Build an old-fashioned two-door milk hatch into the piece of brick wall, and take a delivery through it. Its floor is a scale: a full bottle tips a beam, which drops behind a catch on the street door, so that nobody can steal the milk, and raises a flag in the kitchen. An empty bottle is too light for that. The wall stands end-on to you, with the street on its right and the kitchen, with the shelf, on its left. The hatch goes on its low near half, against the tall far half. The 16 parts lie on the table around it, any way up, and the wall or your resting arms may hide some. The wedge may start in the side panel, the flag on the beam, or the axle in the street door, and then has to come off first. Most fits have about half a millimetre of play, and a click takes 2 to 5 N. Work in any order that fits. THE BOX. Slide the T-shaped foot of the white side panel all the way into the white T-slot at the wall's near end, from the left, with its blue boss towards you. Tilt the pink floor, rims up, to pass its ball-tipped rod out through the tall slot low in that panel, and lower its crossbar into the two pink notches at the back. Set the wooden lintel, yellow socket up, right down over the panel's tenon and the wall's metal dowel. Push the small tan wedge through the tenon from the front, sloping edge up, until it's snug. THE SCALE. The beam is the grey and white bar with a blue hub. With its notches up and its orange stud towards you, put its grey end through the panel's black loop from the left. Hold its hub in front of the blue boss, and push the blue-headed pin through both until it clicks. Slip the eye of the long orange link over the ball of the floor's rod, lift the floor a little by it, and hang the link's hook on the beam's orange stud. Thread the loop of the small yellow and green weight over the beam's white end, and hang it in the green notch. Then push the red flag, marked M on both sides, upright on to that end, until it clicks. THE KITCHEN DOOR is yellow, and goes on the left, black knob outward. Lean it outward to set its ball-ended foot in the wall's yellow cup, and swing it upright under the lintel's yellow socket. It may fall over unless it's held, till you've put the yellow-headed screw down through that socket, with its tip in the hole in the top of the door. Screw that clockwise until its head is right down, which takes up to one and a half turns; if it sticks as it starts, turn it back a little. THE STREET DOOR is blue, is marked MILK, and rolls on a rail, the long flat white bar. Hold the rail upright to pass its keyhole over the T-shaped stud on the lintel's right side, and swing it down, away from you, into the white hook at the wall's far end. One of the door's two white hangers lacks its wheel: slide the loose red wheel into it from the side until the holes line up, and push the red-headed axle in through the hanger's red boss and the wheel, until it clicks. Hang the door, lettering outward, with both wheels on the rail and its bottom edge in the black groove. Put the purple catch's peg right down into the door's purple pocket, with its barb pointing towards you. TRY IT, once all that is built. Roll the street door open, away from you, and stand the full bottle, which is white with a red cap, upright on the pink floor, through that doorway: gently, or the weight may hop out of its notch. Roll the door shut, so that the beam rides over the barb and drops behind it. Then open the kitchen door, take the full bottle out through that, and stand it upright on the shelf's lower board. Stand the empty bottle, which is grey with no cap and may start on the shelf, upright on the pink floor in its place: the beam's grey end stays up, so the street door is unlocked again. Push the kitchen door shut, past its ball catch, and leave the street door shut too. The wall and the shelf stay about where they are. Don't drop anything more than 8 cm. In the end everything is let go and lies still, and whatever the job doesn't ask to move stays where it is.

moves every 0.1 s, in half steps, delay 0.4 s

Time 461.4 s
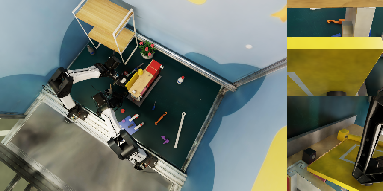C578 R470726301557552563516417554000 L475723312575532442439499420017

L501506497
L499504498
hold
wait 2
L501500497500500504490
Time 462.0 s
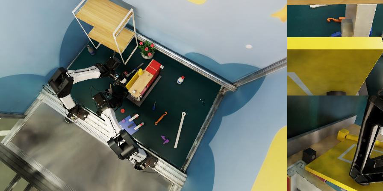C578 R470726301557552563516417554000 L475724312575533443440499420017

L504498495504500507490
L506498494506498510490
L506498494508498512490
L504496495505500508490
L502496496506500506490
L500498496505500504490
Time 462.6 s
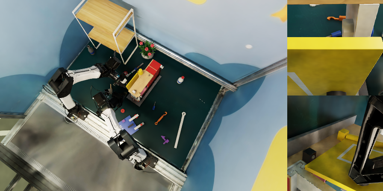C578 R470726301557552563516417554000 L476724311574535443440499420017

L500498496
L500496496
L501496497
L501496497
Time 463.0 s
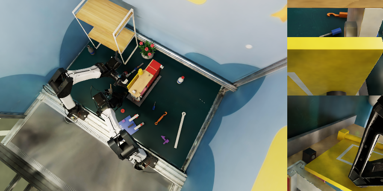C578 R470726301557552563516417554000 L476724311573539444440498420017

L499496498
hold
L499496498
L497496499
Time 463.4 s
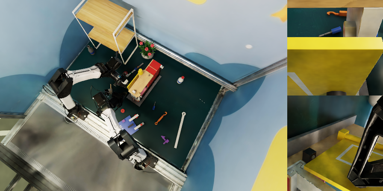C578 R470726301557552563516417554000 L476724311573540444440499420017

L497496499
hold
L497496499
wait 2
R495486492501496516500
R488474484499490532500
R483452473501486547500
R477428472506482558500
R474420469506480562500
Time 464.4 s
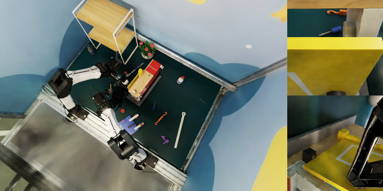C578 R470726301557552563516417554000 L476724311573541445440499420017

R475426468504478562500
R476434473501476558514
R475436476499472558506
R485430491499470558506
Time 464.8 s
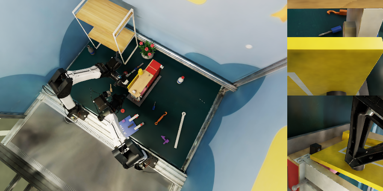C578 R469721296546561565526421556000 L476724311573541445440499420017

R493422504499466558500
R514412529498466556514
R525396550499462558512
R532380570501462558517
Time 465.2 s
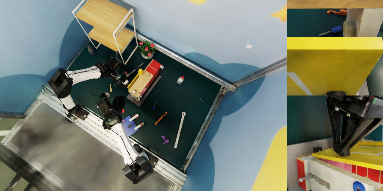C578 R468710291522569569544430556008 L476724311573541445440499420017

R533380574501462558511
R527400576502460556515
R524414572502460556509
R521436563507462555509
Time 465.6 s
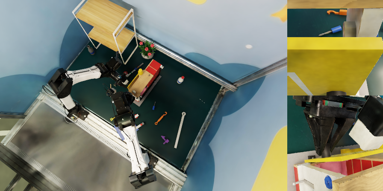C578 R477695296495572569559446560020 L476724311573541445440499420017

R517450553512462556500
R510480539512462556500
R510492534515464557500
R510500531518466558500
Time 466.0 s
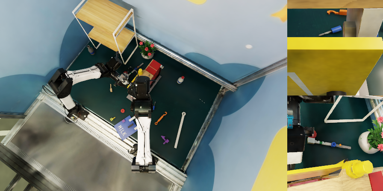C578 R489679311472565570567461563038 L476724311573541445440499420017

R511510529518466558500
R511520524513470551500
R508518521510476541500
R504510514509480532500
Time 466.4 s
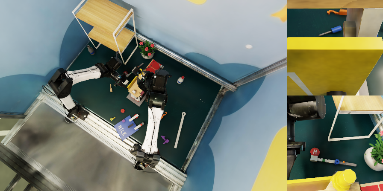C578 R496679318450554568569478569041 L476724311573541445440499420017

R503502508510482527500
R502502506508486521500
R503506505506488517500
R504510507505490516500
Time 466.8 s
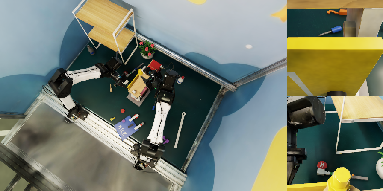C578 R501685321435540564567492573041 L476724311573541445440499420017

R506512506504490514500
R506514506501492513500
R508514505501492513500
R502510503502492511500
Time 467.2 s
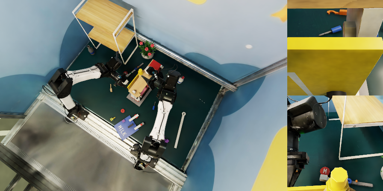C578 R502686322430534563566496575041 L476724311573541445440499420017

R500506500504492510500
R498502501504492507500
R497500499504492507500
R497498499504492507500
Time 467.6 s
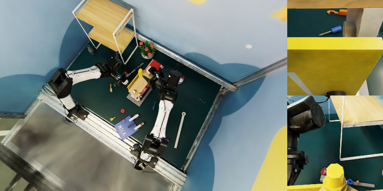C578 R503688323429532562566499576041 L476724311573541445440499420017

R498498501504492507500
R500500500503494505500
L499496498
hold
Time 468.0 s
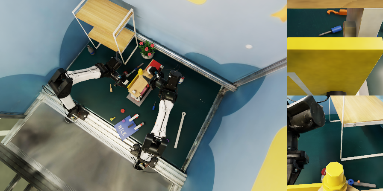C578 R503689323428531562565501576041 L476724311573541445440499420017

R497496499
hold
hold
hold
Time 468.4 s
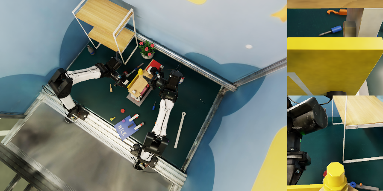C578 R503689323425528560563501578041 L476724311573541445440499420017

hold
R488506515501502497500
R477512531502504496500
R482512531502506496500
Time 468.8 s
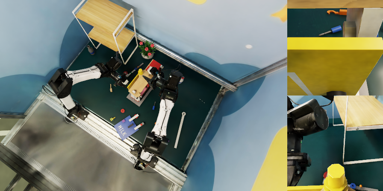C578 R503689323425527560563501578041 L476724311573541445440499420017

R474522530501506497500
R475524528499506498500
R480524525499506498500
R480522525
R482520521498504497500
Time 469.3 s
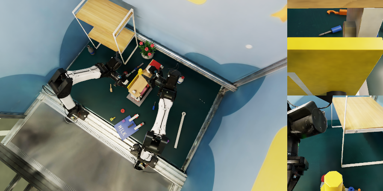C578 R501689325425527561563499578041 L476724311573541445440499420017

R484518520
R489516516
R489512516
R489510516499502498500
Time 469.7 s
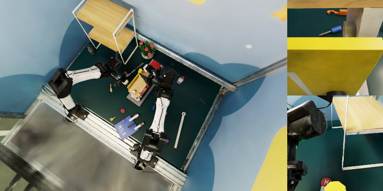C578 R497691328425527561563500577041 L476724311573541445440499420017

R485510517
R486510516
R492504514
R496498512
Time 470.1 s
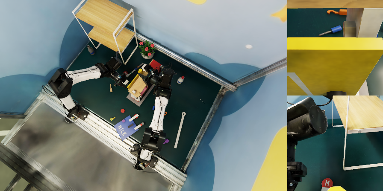C578 R495693329425527561563501577041 L476724311573541445440499420017

R500498512502504496500
R499498510502504496500
R499498510502504496500
R499498510
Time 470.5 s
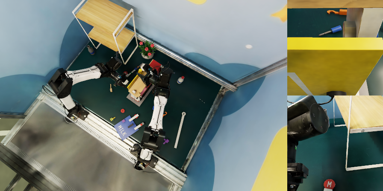C578 R494695330425528560563503578041 L476724311573541445440499420017

R498496508
R499496506
R501494502
R500496500
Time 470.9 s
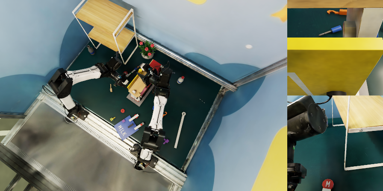C578 R494695330426528561564502577041 L476724311573541445440499420017

R500496500
R500496500
R500496500
hold
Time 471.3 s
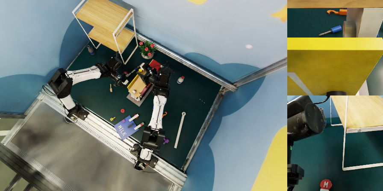C578 R494695331426528561564501577041 L476724311573541445440499420017

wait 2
R499500498500500500495
R499500498500500500495
R499500498500498500495
R499500498500498500495 L499496498
R499500498500500500495
R499500498500500500495
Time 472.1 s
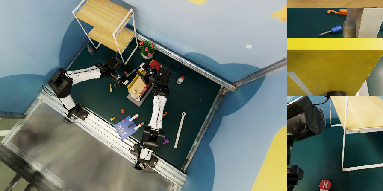C578 R494695331426528561564501577039 L476724311573541445440499420017

R499502498500500500495 L499496498
R499502498500500500495
R499502498500500500495
R499502498500500500495
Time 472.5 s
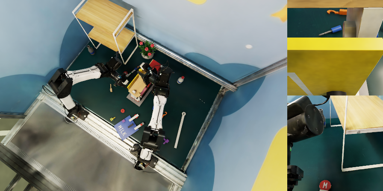C578 R494695331426528562564500577031 L476724311573541445440499420017

R499502498500500500495 L499496498
R499502498500500500495
R501502497500500500495
R501502497500500500495
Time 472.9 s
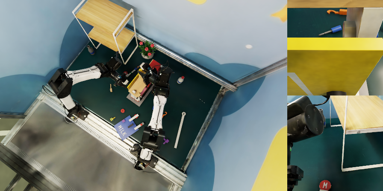C578 R494694331426528562564500577024 L476724311573541445440499420017

R501502497500500500495 L499496498
R501502497498500501495
R502502496497500499508 L499496498
hold
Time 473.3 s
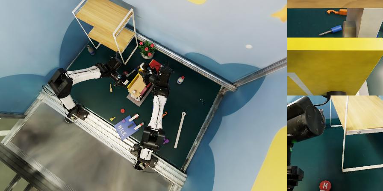C578 R493694332426528561564500577020 L476724311573541445440499420017

L499496498
hold
L499496498
hold
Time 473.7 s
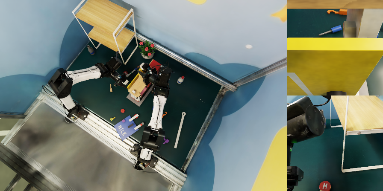C578 R493694332426528561564500577020 L476724311573541445440499420017

L499496498
hold
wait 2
R500496500 L499496498
R500490500 L499496498
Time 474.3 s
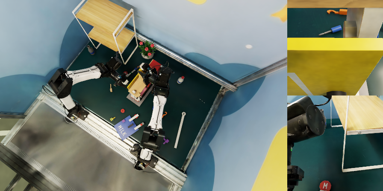C578 R493694331426528561564500577020 L476724311573541445440499420017

R500484500 L499496498
R500476500
R498476501
R497478502506498501500
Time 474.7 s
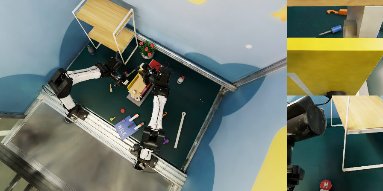C578 R493694331426529561564500577020 L476724311573541445440499420017

R497478502508496502500 L499496498
R497478502508496502500
R497478502508496502500 L499496498
R497478502508496502500
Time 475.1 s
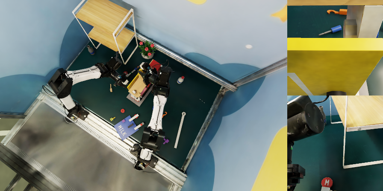C578 R494694331427531561565502576020 L476724311573541445440499420017

R497478502508496502500 L499496498
R497478502508496502500 L499496498
R496480500508496502500 L499496498
R497484502507498500500 L499496498
R497484502506498501500 L500496500
R497486502506498501500 L499496498
R499486503 L499496498
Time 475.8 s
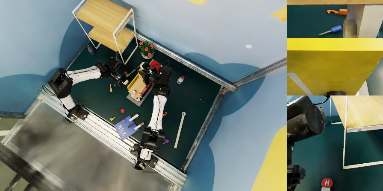C578 R494694331427531561565502576020 L476724311573541445440499420017

R499490503 L499496498
R499490503
R499490503
R499490503 L499496498
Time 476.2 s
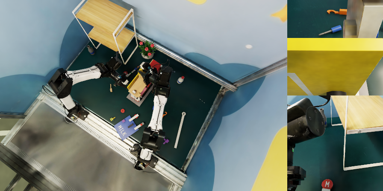C578 R494693331426530561564502577020 L476724311573541445440499420017

R499492503 L499496498
R498496501
L499496498
L499496498
L499496498
L501498497502500503490
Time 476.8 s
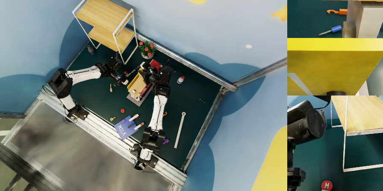C578 R494692331426529561564502577020 L476724311573541445440499420017

L500502496505498511490
L501500494507498515490
L504498495507498515490
L506494494508500512490
L507492493508500512490
L504492495505500508490
L502494496
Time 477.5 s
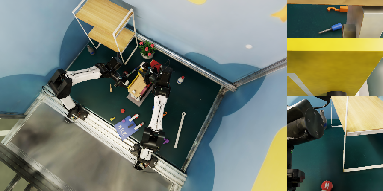C578 R494692331426529561564502577020 L477724310571545446440499420017

L501494497
L499494498
L499494498
L499494498
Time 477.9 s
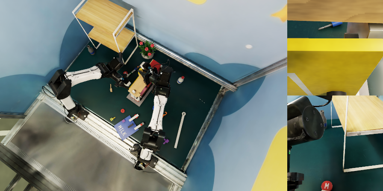C578 R494692331426529561564502577020 L478724309569550448441498419017

L499494498
L499494498
R501502502 L500494500
R502506503503502498500 L499494498
R502510503 L499494498
R502514503 L501494497
R503518501 L501494497
R503524501497502499500 L500494500
R503522501 L500492500
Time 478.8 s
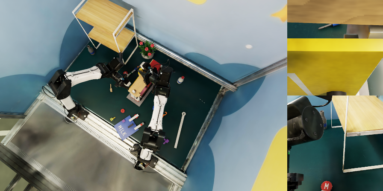C578 R494692331426528561564501577020 L478724309569551448441499419017

R504522500494502499500 L500492500
R504522500494504499500 L500494500
R504522500494504499500 L499492498
R504522500494504499500 L499492498
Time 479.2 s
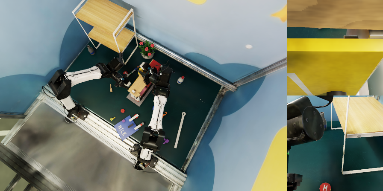C578 R494693331425527561563499577020 L478724309569551448441499419017

R504522500494504499500 L500494500
R506520498493504500500 L502492499
R506520498492504498500 L499494498
R506518498492504498500 L499492498
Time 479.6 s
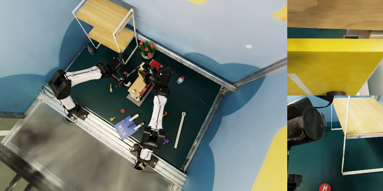C578 R493693331425526561563499578020 L478724309569551448441499419017

R506518498492504498500 L500492500
R506518498493504500500 L500494500
R505516497493502500500 L499492498
R505514497493502500500 L500492500
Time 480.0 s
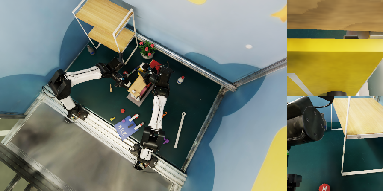C578 R493693332425526561563498578020 L478724309569551448441499419017

R505512497494502502500 L500492500
R503512498494502502500 L499492498
R503512498 L499492498
R503510498 L500492500
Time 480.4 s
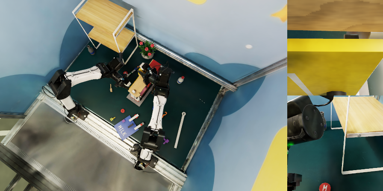C578 R493693331426527561563499577020 L478724309569551448441499419017

R503510498 L500492500
R502510499 L500492500
R502510499 L499492498
R502510499 L500492500
R500508500 L499492498
R499508498 L500492500
R497504499 L499492498
L499492498
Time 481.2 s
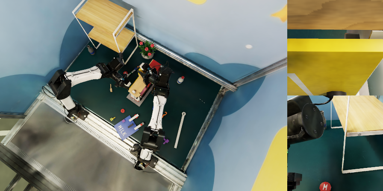C578 R493694331426527561564499577020 L478724309569551449441499419017

R503500505500508500500 L499492498
R509496514503518501500 L500492500
R511494514503526501500 L500492500
R515492516503534501500 L500492500
R520492516503540501500 L500492500
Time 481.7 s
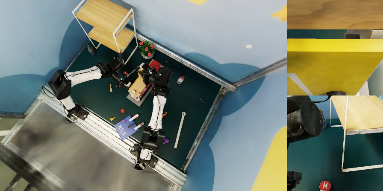C578 R493694331426528562564500577020 L478724309569551449441499419017

R522492517503546501500 L499492498
R521492515503550501500 L499492498
R523494514501552502500 L499492498
R525494513501554502500 L499492498
